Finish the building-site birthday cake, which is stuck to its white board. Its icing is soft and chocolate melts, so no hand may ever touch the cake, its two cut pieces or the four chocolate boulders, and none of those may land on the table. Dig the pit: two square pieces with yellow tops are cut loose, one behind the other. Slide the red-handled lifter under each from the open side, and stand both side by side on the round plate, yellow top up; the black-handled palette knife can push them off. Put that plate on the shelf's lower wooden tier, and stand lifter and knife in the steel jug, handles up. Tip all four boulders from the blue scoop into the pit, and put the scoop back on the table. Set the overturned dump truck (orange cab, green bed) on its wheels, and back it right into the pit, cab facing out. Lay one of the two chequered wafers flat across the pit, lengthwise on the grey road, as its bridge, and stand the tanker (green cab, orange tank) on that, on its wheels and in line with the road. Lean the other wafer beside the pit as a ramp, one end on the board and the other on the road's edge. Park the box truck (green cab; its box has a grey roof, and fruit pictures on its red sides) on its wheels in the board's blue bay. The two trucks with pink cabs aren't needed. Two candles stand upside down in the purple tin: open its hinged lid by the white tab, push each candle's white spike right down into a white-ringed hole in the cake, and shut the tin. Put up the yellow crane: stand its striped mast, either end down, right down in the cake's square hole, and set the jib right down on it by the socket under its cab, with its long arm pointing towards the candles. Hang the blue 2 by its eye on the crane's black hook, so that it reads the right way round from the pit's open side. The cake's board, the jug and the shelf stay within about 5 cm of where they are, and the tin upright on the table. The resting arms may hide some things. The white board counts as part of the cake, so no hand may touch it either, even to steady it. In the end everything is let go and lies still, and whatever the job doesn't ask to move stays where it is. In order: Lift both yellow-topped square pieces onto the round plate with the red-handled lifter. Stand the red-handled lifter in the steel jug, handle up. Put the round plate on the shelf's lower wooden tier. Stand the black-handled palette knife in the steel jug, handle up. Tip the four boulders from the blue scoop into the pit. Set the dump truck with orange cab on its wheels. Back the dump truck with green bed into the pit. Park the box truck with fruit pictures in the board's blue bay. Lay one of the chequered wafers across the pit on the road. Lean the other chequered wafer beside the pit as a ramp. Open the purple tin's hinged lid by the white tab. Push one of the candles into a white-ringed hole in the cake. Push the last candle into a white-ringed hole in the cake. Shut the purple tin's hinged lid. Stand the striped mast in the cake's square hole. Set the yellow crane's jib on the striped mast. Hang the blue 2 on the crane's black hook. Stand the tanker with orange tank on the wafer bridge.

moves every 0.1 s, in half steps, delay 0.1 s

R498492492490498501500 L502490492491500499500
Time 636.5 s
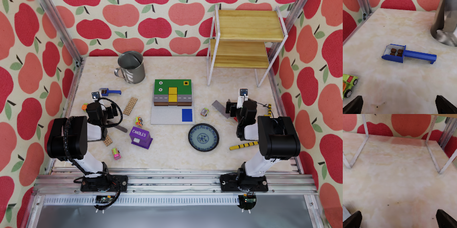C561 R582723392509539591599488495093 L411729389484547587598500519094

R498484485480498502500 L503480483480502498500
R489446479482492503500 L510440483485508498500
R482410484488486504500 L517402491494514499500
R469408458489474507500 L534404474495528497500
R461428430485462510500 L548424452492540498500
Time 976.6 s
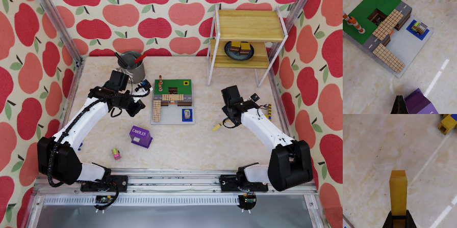C561 R571714368527584547561523424014 L469698368550581531559494420000

R457416586543486479490 L532466559515522479500
R459418583540486480490 L530468555515522479500
R455416583541484478490 L531474556515522479500
R451412585543484479490 L531478556515524479500
R453412582542484481490 L531482556515524479500
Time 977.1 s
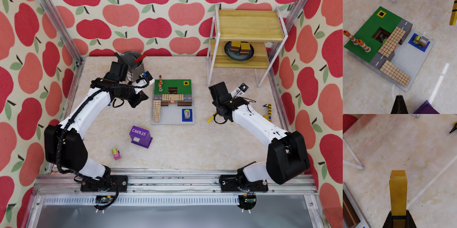C561 R562707379530573562572525436014 L472695377558576530552494415000

R449408584545482480490 L530486555514524480500
R447404585545482480490 L530486555513524478500
R447404580544482482490 L529486553512522479500
R441400581545482483490 L529488553513522478500
R440396580547482484490 L527488552512524479500
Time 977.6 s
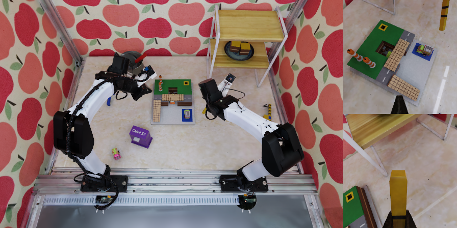C561 R552700389528559576584524451014 L476697387565571527543494410000

R443398575543482486490 L527488549512522479500
R442394577546482486490 L526488553512524479500
R442388577549482485490 L527490552512524477500
R446392570547484488490 L525490548511522478500
R440390569549482488490 L523494547511522478500
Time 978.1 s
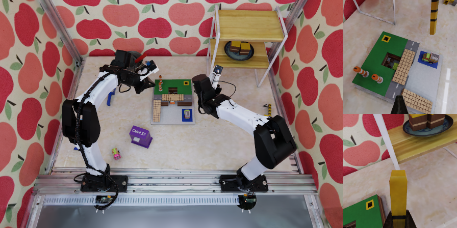C561 R541693400522543588593519467014 L479699397572565523535495406000

R436386571551480489490 L524494549511524478500
R442390565549482492490 L521490546511522478500
R436402567550480491490 L521496550509522477500
R430414570554478488490 L522500553507524476500
R440420557546480493490 L518496539507520481500
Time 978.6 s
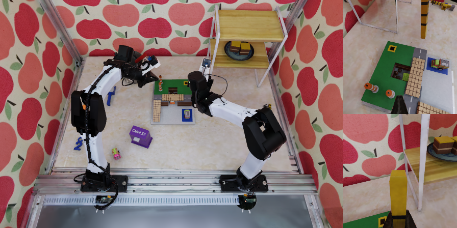C561 R532688410515526595598511482014 L482700408579558520526498403000

R440438557546480493490 L515500530503518483500
R443438556546478493490 L511500521502516485500
R447438552546480497490 L512492523505514484500
R458452542538484499490 L507496511501510487500
R468448534534488502490 L503498499497508489500
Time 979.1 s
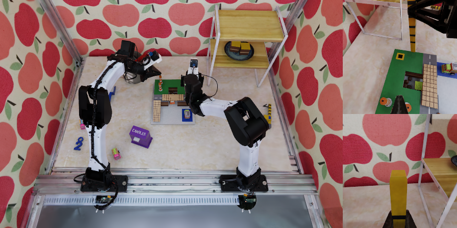C561 R522694419506514599600500494014 L485701416582554518520502402000

R472446530532490505490 L502494497497508489500
R476448528531492507490 L502494497499508490500
R481450524527492509490 L502494497499508490500
R486452520523494509490 L501496498499508490500
R490458517521496508490 L501498498498506492500
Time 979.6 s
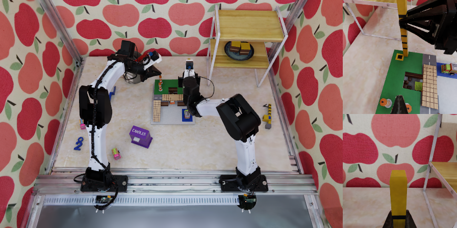C561 R519697422502508600600497498014 L485701416583553517519501402000

R491464515516496508490 L502500497497504493500
R491470515516496508490 L503498495
R492476514513496506490 L502496497
R492478514513496506490
R493478515511496504490
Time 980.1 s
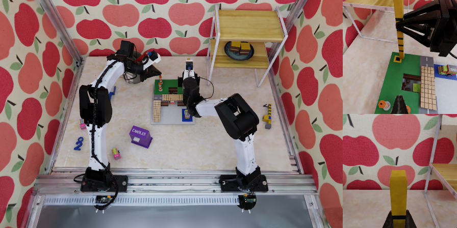C561 R519697422502505600600497498014 L485701415585550514517499401000

R494478513511496504490
R493478512510496503490
R493478512510496503490
R494478513509496505490
R496480511509496505490
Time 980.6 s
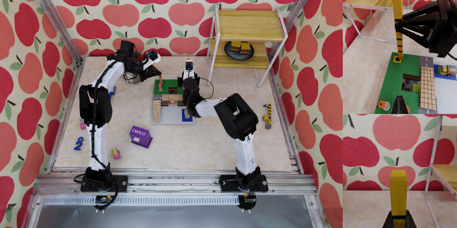C561 R518697423502504600600497498014 L485701415585550514516499401000

R498480508507498504490
R498480503507500504490
R499480502507500504490
R500480500505500503490
R500484500
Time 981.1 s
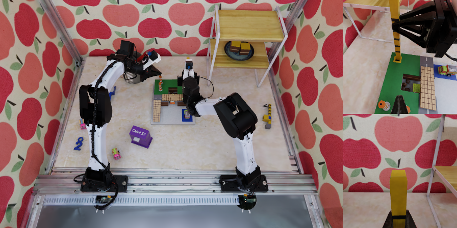C561 R518696424500502600600498500014 L485701415585550514516499401000

R500488500
R501488498
R501492498
R501494498
R501494498
R501494498
R501494498
R501494498
R501494498
R500494500
R500494500
R500494500
R501496498
R501494498
R498500499
R497506498
R495512497501500503490
R495516497
R497522498
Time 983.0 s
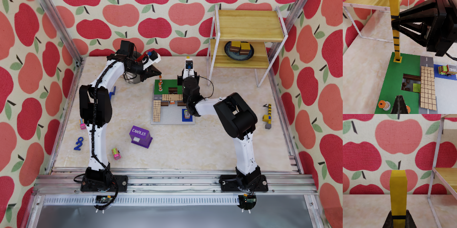C561 R517695424500500600600499500014 L485701415585550514517499401000

R500524500
R498528499
R500532500
R500532500
R500534500
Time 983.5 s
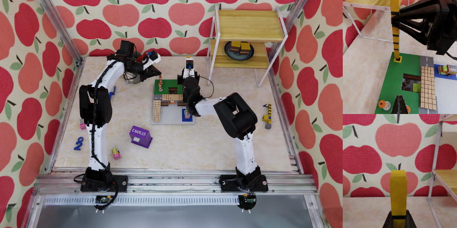C561 R518693424500498600600501500014 L485701415585550514517499401000

R498534499
R498534499
R500532500495500497490
R501526498
R502514497
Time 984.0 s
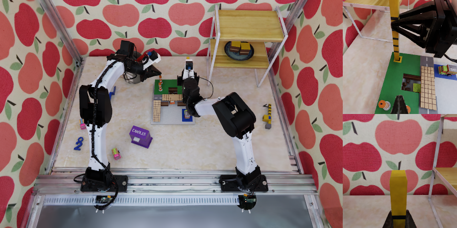C561 R517696424500500600600500500014 L485701415585550514517499401000

R501506498
R501506498
hold
hold
hold
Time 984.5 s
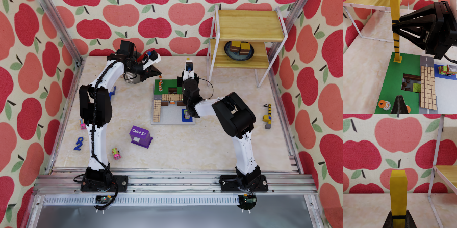C561 R518697424500500600600500500014 L485701415585550514517499401000

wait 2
R500504500
R500508500
R499514502
R501518503
R501520503
R501518503
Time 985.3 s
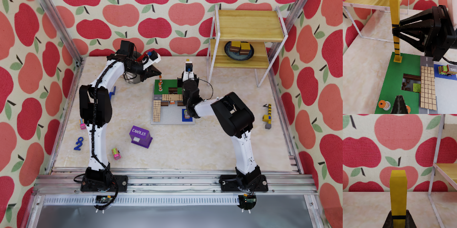C561 R517700424500501600600499500014 L485701415585550514517499401000

R501518503
R501516503
R502508501
R502506501501500503490
R502508501
